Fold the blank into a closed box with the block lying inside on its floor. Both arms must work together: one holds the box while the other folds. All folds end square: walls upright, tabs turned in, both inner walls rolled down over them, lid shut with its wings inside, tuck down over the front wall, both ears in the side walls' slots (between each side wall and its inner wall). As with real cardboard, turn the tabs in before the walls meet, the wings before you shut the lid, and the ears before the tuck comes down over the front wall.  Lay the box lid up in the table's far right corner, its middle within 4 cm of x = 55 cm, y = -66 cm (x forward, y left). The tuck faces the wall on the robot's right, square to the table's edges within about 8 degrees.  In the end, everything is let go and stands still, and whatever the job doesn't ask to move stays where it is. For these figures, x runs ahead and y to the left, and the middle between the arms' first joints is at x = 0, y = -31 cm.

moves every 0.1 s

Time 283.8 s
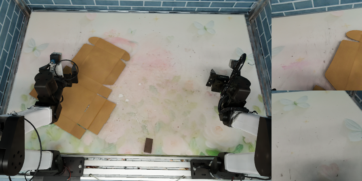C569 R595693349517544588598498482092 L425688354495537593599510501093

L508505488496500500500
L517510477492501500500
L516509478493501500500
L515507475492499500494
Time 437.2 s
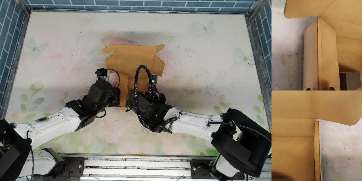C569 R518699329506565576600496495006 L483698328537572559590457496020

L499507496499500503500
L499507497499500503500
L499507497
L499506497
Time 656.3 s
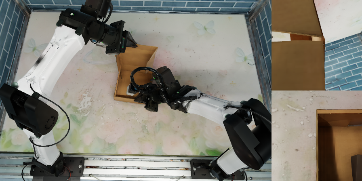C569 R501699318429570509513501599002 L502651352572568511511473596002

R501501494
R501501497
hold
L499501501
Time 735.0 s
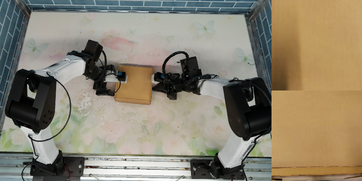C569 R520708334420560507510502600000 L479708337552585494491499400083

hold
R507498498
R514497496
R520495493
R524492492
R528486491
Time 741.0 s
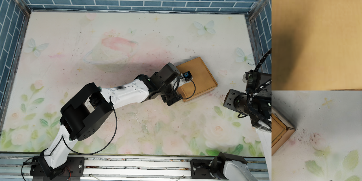C569 R594683314514590541593502463022 L546708333557578524540498409083

R521492495507522492522 L535501522505478494500
R521491494507522492533 L531501521505479495500
R522491494508522492522 L530501521505479495500
R521491494508521492530 L513496510504484497500
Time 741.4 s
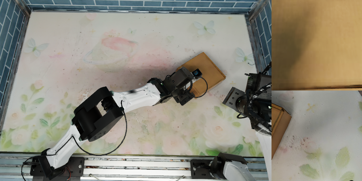C569 R598681313525588541584501446069 L558708336555575536556499417083

R520491494508520491519 L498491499503488498500
R516493496506516492510 L482486493502493499500
R512495498505512493500 L474479489502496498500
R510496499504508494500 L468474493503500497500
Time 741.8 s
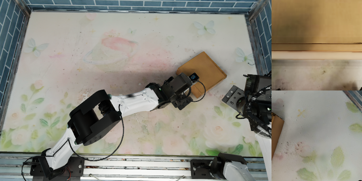C569 R600680312531586541579501438083 L553708331551577537559499420083

R508497499503506494500 L468469499504504495500
R508497499503505494500 L474468506505505494500
R508497499503505494500 L472470511506507494500
R509497499503505494500 L469473510506509494500
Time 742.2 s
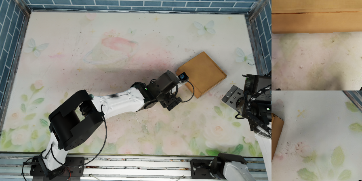C569 R600680312532586540578501437083 L540702329553577534556498417083

R509497499503505494500 L466477506505510495500
R500499501503504495500 L465476506506511495500
R491500504503503496500 L466475506506511495500
R483502506503502497500 L466476505506512495500
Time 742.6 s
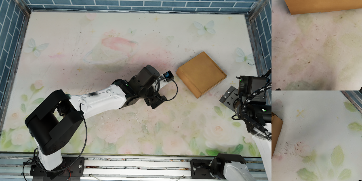C569 R597680312535584541577499437083 L526698329557577529549497413083

R477505507502503498500 L465478504506512496500
R472508508501504498500 L463480502505513496500
R468509508501505499500 L461483500504513497500
R467508509502506499500 L461484498504513498500
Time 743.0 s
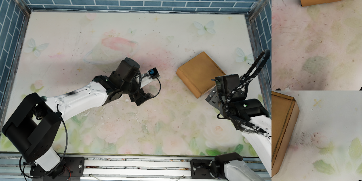C569 R586684314534585541579497439083 L513693330562575525540497409083

R467505510503507499500 L461486496503513498500
R465502512504507499500 L461486495503514499500
R478498510505507499500 L473490496503511499500
R478498509505507499500 L473491496502509499500
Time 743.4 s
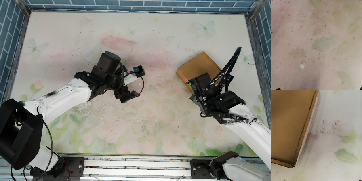C569 R574688316535584541578497438083 L501689330564574520532498405083

R475500510504507499500 L470492496502507499500
R465503512503505498500 L461490498501505499500
R473502510503504499500 L470491499502504499500
R479503510503505499500 L470491498502503499500
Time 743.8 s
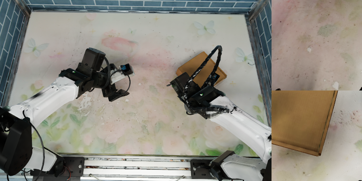C569 R564690319536584541577498437083 L491686330565573519530498405083

R481504513503505499500 L467492497501501499500
R476507516502504498500 L460491499501498499500
R479511516501506499500 L457488500502497499500
R485511517502508500500 L458489498501498499500
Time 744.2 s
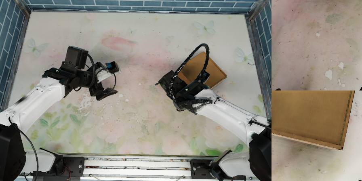C569 R556694323537584539575497434083 L478683331564573523535498406083

R490510516502509500500 L461491496501498500500
R494505512502506500500 L475495496
R495507514501506500500 L480495495500501499500
R495509515501506500500 L482495496500501499500
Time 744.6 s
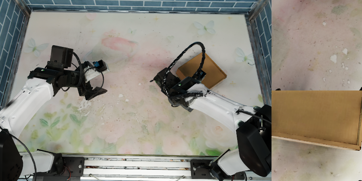C569 R554697326538584538571499430083 L469681331563574524538498407083

R494513517500506499500 L479494499
R496512515500506499500 L483492500502500499500
R499509513500506500500 L491491503503501499500
R501507511500505500500 L496491505503501498500
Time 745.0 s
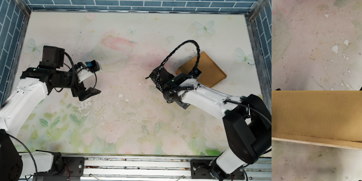C569 R551702330540585536568499426083 L463682330562574524539496408083

R502506510500505500500 L499491508503501498500
R501507509499504500500 L499490510504501498500
R501508509499504500500 L499491511504501499500
R501508509499504500500 L499493511503501499500
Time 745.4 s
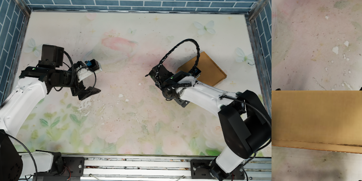C569 R551703332541585535566499425083 L463680330563574524539497408083

R501507507499504500500 L498495510
R501504505499503500500 L498496509
R501502503 L498497508
R502501503 L499497507
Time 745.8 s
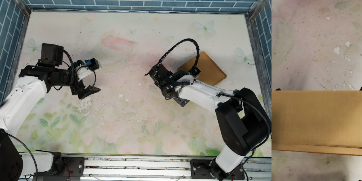C569 R551705333541585534564500423083 L463680331563574525539498408083

R502501503 L499497507
R502501503 L499497507
R502502501 L499498506
R502502499 L500498504
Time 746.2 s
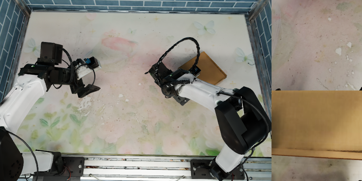C569 R551705334541585534563500422083 L463679332563573525539498408083

R502502498 L501499502
R501501498 L500499502
hold
hold
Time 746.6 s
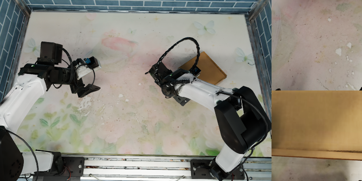C569 R552705334542585533563499422083 L463679333564573525538498408083

hold
hold
hold
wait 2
R502504503500502500500
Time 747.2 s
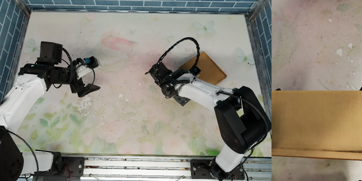C569 R552705334542585532563499422083 L463679333564573525538499408083

R504508507500504500500
R507510509500505500500
R509510510500505500500
R509505512501503501500
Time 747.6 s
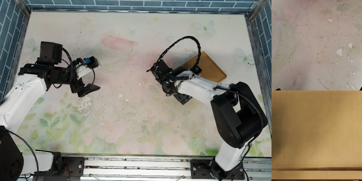C569 R554708336544585529559497419083 L463679333564573525538499408083

R510503513
R513503513501496501500
R515502514500490500500
R519502514500484500500
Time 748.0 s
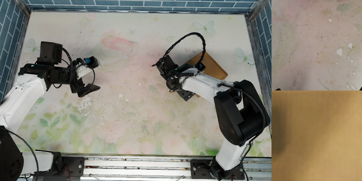C569 R557708340543585530559499419083 L463679333564573525538499408083

R524501513499480500500
R529500515499476499500
R530500518499473499500
R529500519500470499500
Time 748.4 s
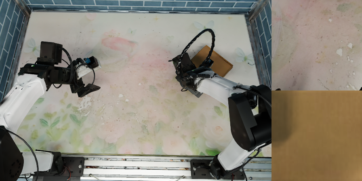C569 R568708344535586537573500431083 L463679333564573525538499408083

R528499521500469499500
R526500521500468498500
R524500522500467498500
R521500523501466498500
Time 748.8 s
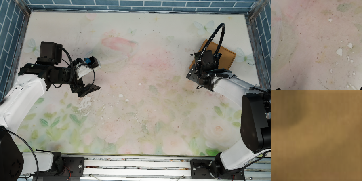C569 R577708349526587543586499448083 L463679333564573525538499408083

R520501523501466498500
R517501523502467498500
R514502525502467499500
R510502525503470499500
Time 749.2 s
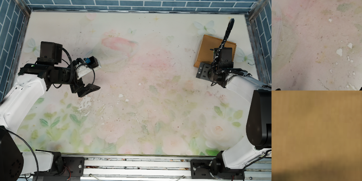C569 R587708356512587547597500475083 L463679333564573525538499408083

R510502524503474499500
R506503522503476499500
R505503522502477498500
R505503522502479498500
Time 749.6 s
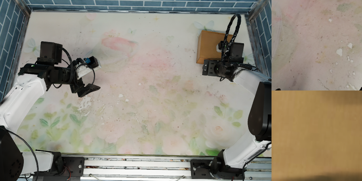C569 R591708362502587550600501494083 L463679333564573525538499408083

R505504520502480499500
R504504513501485499500
R502503507501489499500
R501500494500493499500
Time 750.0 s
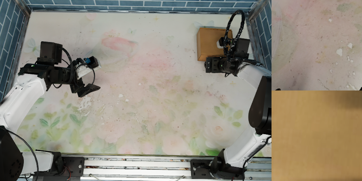C569 R593708366497586550600501505083 L463679333564573525538499408083

R501496484501495499500
R502489475501496499500
R502482468502496499500
R501467467506496500500
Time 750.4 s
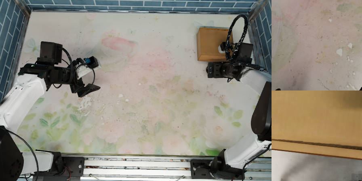C569 R594707358497588548600501505083 L463679333564573525538499408083

R500452470512496500500
R499443468515496501500
R497441465516496501500
R498449471514496501500
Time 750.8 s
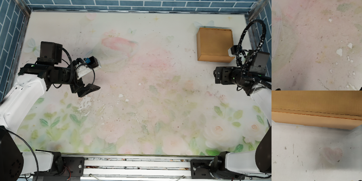C569 R596691348497581558600500505083 L463679333564573525538499408083

R500458479511496501500
R498475490507495501500
R496489494504495501500
R494495498504495501500
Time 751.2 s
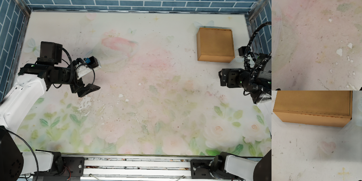C569 R597684343497579562600500505083 L463679333564573525538499408083

R494494500505496501500
R495493501505496500500
R496493502505496500500
R497492503505497500500
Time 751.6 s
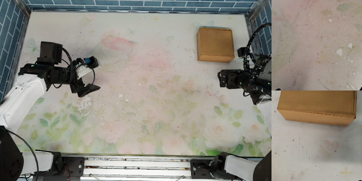C569 R595684343495578562600501507083 L463679333564573525538499408083

R499493504505498500500
R499495503503499499500
R500497502
R500499502
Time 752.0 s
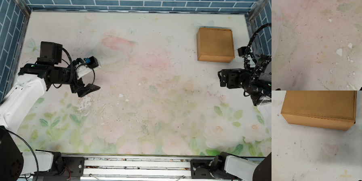C569 R595683343494576564600501509083 L463679333564573525538499408083

hold
hold
hold
hold
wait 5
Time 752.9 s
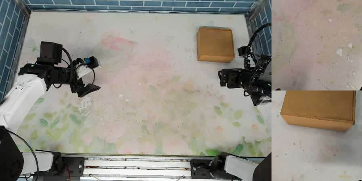C569 R595682344494576565600500509083 L463679333564573525538499408083

hold
hold
hold
hold
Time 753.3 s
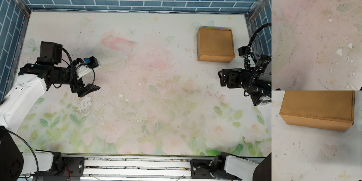C569 R596682344495576565600500508083 L463679333564573525538499408083

hold
hold
hold
hold
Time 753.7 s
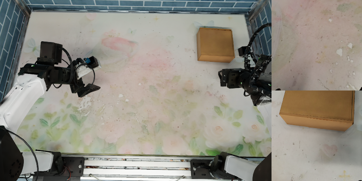C569 R596682344495576565600500508083 L463679333564573525538499408083

done
